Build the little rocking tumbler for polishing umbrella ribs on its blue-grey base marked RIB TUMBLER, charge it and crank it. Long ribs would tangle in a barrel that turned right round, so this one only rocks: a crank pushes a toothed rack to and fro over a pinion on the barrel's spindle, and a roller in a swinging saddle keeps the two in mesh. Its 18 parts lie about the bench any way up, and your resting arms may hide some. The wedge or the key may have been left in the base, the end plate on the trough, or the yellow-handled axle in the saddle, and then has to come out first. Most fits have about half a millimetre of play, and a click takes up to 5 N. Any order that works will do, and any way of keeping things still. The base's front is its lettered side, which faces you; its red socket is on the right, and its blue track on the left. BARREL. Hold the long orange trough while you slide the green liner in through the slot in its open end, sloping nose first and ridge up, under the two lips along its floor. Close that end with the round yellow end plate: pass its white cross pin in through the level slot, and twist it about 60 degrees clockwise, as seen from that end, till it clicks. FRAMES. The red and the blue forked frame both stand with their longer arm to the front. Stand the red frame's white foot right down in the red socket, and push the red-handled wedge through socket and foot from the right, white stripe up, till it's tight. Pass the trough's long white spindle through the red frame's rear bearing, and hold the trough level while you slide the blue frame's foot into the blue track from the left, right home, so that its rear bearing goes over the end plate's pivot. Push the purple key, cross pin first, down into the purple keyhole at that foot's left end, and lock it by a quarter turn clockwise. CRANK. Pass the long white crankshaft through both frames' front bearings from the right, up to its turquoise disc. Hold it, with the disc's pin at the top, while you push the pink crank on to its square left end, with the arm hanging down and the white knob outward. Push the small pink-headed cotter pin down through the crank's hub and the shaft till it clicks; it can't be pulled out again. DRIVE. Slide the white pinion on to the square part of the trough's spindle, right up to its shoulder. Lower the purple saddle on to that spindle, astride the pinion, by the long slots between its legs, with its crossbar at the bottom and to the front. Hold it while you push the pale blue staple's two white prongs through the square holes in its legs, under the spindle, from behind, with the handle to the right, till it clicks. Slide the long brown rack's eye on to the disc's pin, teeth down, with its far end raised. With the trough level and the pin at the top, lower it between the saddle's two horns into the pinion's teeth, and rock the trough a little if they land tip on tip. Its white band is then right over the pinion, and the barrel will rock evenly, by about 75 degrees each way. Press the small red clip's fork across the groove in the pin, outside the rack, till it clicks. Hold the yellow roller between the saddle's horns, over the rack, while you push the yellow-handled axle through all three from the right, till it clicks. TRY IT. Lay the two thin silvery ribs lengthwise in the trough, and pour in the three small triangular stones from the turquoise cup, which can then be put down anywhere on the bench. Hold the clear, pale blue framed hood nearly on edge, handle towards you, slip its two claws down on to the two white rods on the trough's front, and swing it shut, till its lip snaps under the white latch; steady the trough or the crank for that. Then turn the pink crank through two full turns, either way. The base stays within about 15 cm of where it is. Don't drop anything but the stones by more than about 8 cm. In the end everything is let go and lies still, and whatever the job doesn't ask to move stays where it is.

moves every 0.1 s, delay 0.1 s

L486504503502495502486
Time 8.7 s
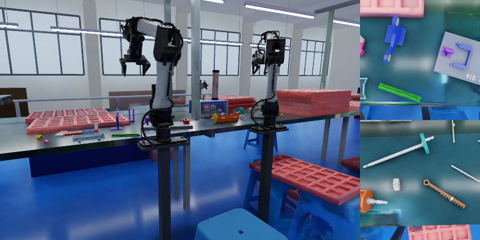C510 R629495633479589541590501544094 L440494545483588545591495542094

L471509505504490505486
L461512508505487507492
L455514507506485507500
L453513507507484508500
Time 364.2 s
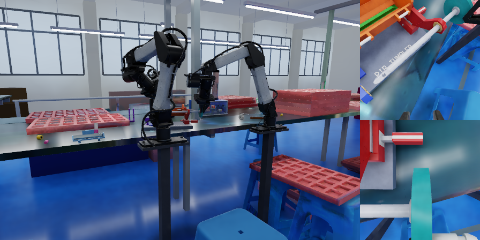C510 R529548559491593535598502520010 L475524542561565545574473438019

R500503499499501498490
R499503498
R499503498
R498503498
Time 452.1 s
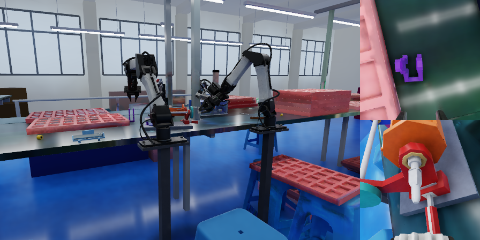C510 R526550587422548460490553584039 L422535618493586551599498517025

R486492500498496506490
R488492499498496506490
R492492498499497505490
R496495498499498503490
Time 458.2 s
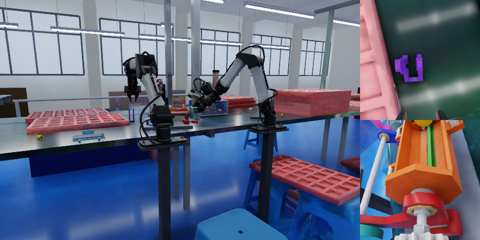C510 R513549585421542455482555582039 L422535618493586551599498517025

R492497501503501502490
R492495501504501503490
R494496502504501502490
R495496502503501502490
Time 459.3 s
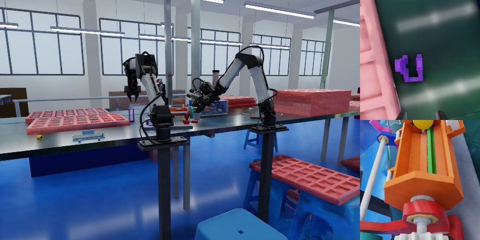C510 R511549585421542456483555582039 L422535618493586551599498517025

R496496501502500502490
R497495501502500502490
R497495501502499502490
R497495500502499502490
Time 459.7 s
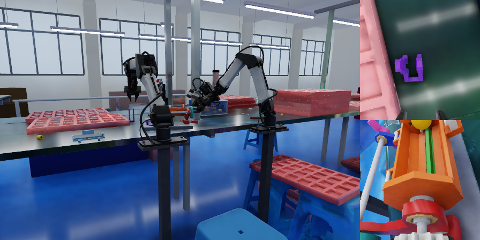C510 R511549585421542456484554582039 L422535618493586551599498517025

R498498500501500501490
R500500500500500500490
R501502500499501499490
R501502500
R501502500499500500490
R501502500500500500514
R501502500500500500514
R501502500500500500513
R505507499498501497500
R509511499496501495500
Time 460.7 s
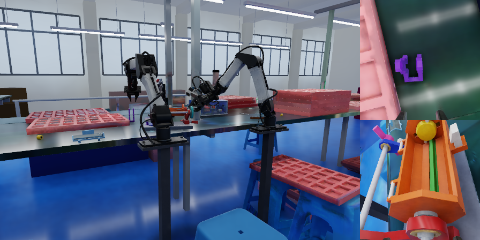C510 R509546586419540457480551584051 L422535618493586551599498517025

R509512499496501494500
R509511498496501494500
R508511496496500494500
R507511497496500495500
R506509497497500496500
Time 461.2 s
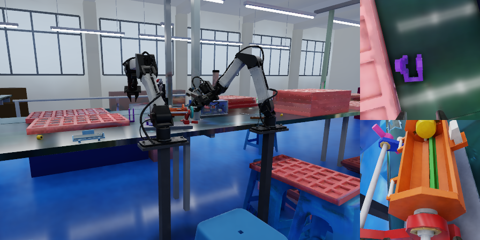C510 R510547585420541456481552583051 L422535618493586551599498517025

R505507498498500497500
R504506499
R503504499
R501502500
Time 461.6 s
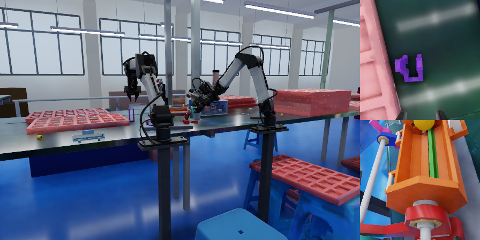C510 R511549584421542455483555582051 L422535618493586551599498517025

hold
hold
hold
hold
L495505506507498501526
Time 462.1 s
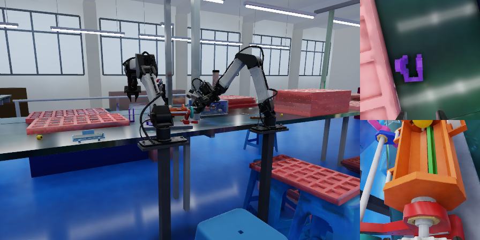C510 R511549584421543455483555582051 L422535618493586551599498517025

L489510512514497503526
L487512516519496504514
L483502524525495506500
L481496525527495507500
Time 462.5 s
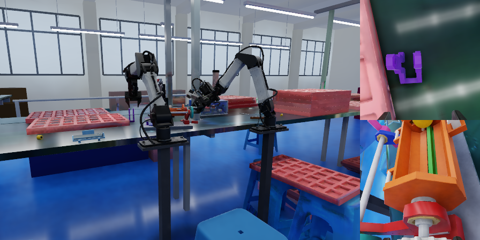C510 R511549584421543455483555582051 L422546618492582556598497519050

L481495522526495507500
L485488518521496506500
L488489518514497504500
L490489519510498503500
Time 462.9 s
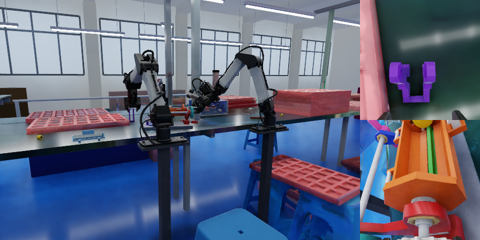C510 R511549584421543455483555582051 L420551621486573567598498522050

L493494516506499502500
L494500516504499501500
L494504517503499501500
L493509517
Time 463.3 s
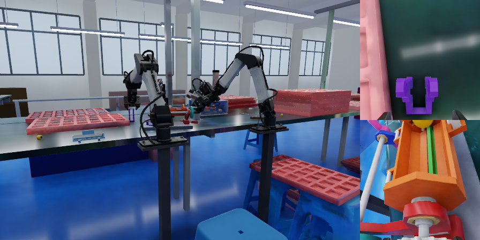C510 R511549584421543455483555582051 L418548623485570570598499522050

L494515514
L494517512
L495516512
L495512513
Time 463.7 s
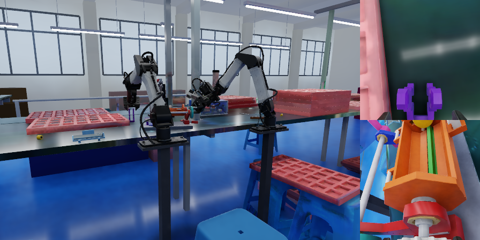C510 R511549584421543455483555582051 L418550625485570570597499522050

L495511513501500500500
L496510512
L496509511
L498510508
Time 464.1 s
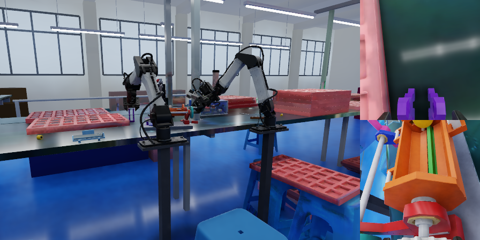C510 R511549584421543455483555582051 L417551626485569570597499522050

L498510507
L499511507
L498511507
L499510506
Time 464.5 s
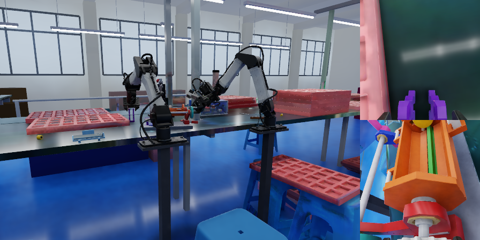C510 R511549584421543455483555582051 L416552627485570570597499522050

L500505504
L500499503
L500495503
L500496503
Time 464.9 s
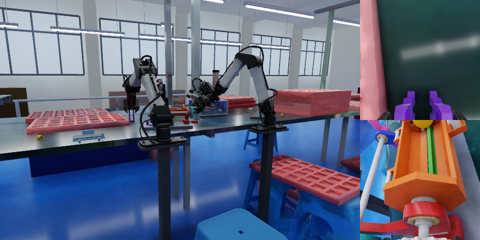C510 R511549584421542456483555582051 L416554627485570570597499522050

L501498502
hold
hold
hold
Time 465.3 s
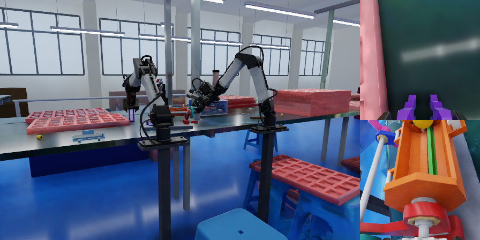C510 R511549584421542456483554582051 L416553628484569570597499523050

L501501500500500500482
L501501500500500500482
L501501500500500500490
hold
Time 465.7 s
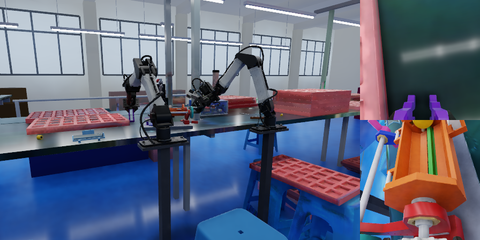C510 R511549584421542456483554582051 L416553628485569571597499523035

hold
hold
L500501499500500500465
L500501499500500500465
L500501499500500500466
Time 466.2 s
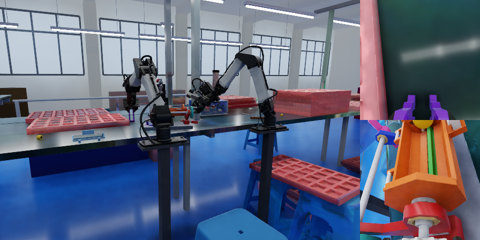C510 R511549584421542456483554582051 L416553628485569571597499523035

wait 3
L500501498
L501502498
L501502498
hold
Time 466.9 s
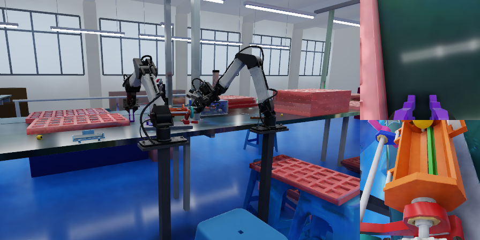C510 R511549584421542456483554582051 L416553628484569571597499523035

hold
L501501498
L501501498
L501501498
L501501498
L501501498
L501501498
L501501498
L501501498
L501501498
L501501498
L501501498
L501501498
L501501498
L501501498
L501501498
L501501498
L501501498
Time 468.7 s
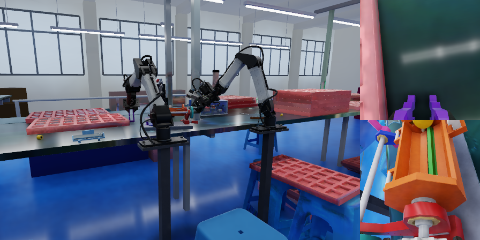C510 R511549584421542456483554582051 L416553628484568571597499523035

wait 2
R511497502499499500500 L501495497497500499490
R522494504499498499500 L502490495496500498490
R532489509 L503478494496499498490
R539484510 L503467495497499499490
R543482512501502499500 L507456493
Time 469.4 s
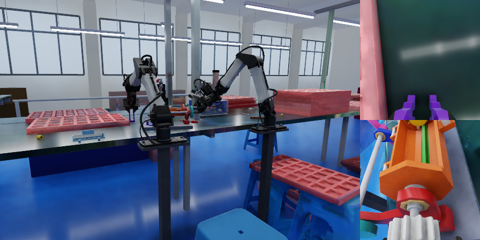C510 R517549589421543456483554582051 L417553626486573567597497523035

R546485513503504499500 L510444495
R545489509503505499500 L511435498504499502490
R544493508503506499500 L511427499507499504490
R544496509503508499500 L511424499508498505490
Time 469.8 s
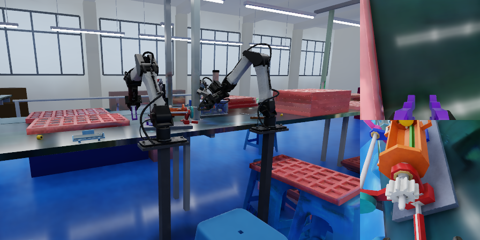C510 R529546597417544465490550586051 L423546621490578562597495522035

R543498510504509499500 L510424497509498506490
R541498514505510499500 L513428495509497506490
R539498518506511498500 L515432494508497506490
R538499520506512498500 L517438492507497505490
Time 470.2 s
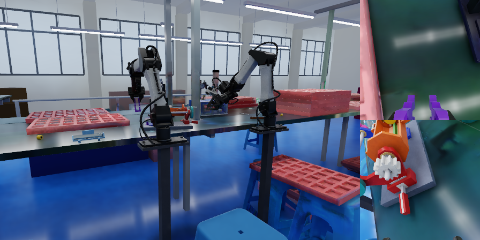C510 R542547604414545478501545589051 L430531618490576564598495521035

R539501521506513497500 L521447489506497505490
R539503521506514496500 L524455487505497505490
R538503522506514496500 L525459486505496505490
R538502523506514495500 L527463487506496505490
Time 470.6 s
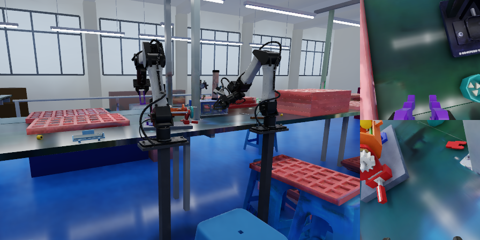C510 R554548613412548493516541590051 L441521613491576564598495520035

R538502524507515495500 L527465488507496504490
R538501523507515495500 L527468488507496504490
R539502521507515495500 L526471489508496505490
R539500523508515495500 L527474488508496505490
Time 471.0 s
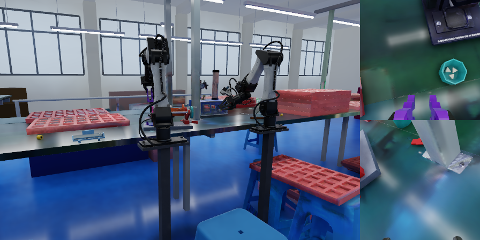C510 R566550621414551510532537587051 L454518607492577564598495519035

R539500524508515495500 L527475489508495505490
R539499525509515494500 L527475491509495504490
R539499525509515494500 L526475491510495504490
R540499525509515493500 L526477489509495504490
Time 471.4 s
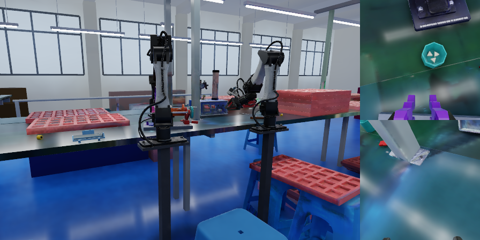C510 R578552630419553526547531583051 L467518600492578562598496517035

R540498524508515493500 L526477490510495504490
R541499524507515493500 L526477491510495504490
R541499524507515493500 L526478491510495504490
R542500525506515493500 L526478492511494504490
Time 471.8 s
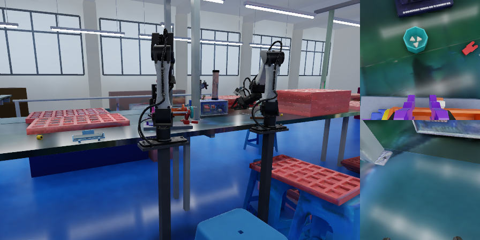C510 R591553638428555541561524575051 L480519593493578562599497515035

R542501526505516492500 L527478492511494503490
R542502526505516492500 L527478493511494503490
R543500528505516492500 L528476495512494502490
R545498530506516493500 L529477495512495502490
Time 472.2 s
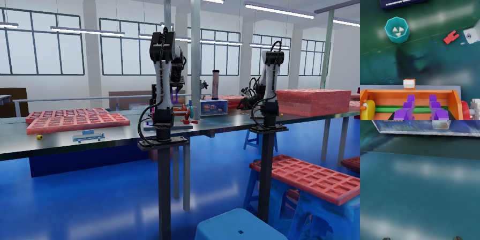C510 R603555643438558553573518566051 L493518587493576564599498513035

R545496532506516493500 L529477495511495502490
R546493533507516493474 L529477503512495501490
R547491533507517493474 L529477511512495501490
R548491532506517493485 L528477518513495500490
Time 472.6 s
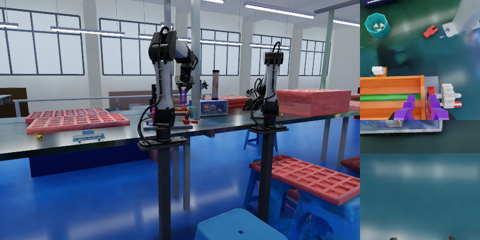C510 R616557650449559563582512555026 L506518583494575566599499510035

R549491530505517493500 L522482523512495500490
R550491530505518494500 L516487526512495500490
R550491528505517494500 L512487527513495499490
R550492527505517494500 L509487526513496499490
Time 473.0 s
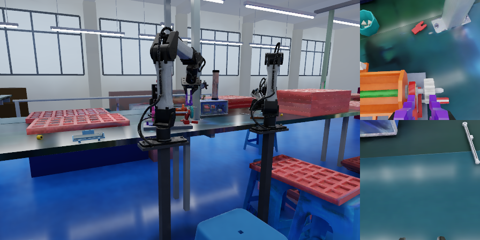C510 R629558657462560571590506543026 L512520583494575566600500509035

R551492527505517494500 L506491524512496499490
R551491526505517494500 L503496521510496499490
R551490527504517495500 L501497519509496500490
R552490528504517495500 L501494518509496500490
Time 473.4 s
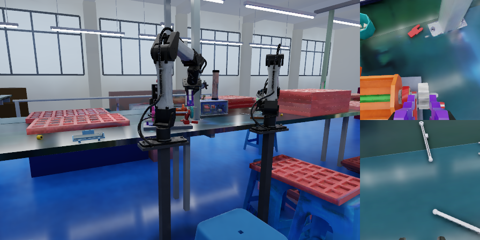C510 R643559663475560576595501531026 L513522584494574567600499509035

R550489529504516495500 L501489519509497500490
R549491530504516495500 L501488519509497500490
R546492529503515495500 L501487518509497500490
R542492528503513496500 L501487518509497500490
